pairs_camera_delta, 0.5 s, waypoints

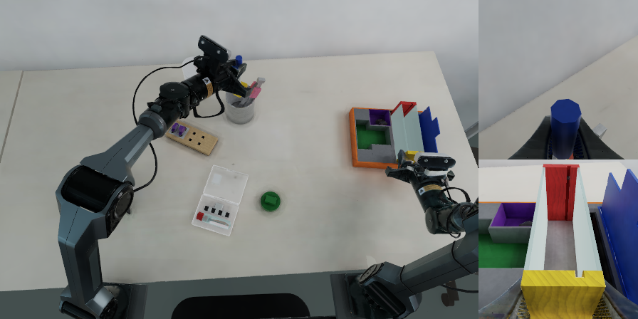R 469 -11 865, 7 -67 74, 100 7 -3, 44. L 0 -235 796, 61 -51 61, 76 59 -26, 16. Camera 860, -1 -39 -92

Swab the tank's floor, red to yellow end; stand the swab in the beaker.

R: position x=+0 y=+1 z=+1 rotation rx=-0.4 ry=-0.3 rz=+0.1 grip=+15 | L: position x=+0 y=+0 z=+0 grip=-16
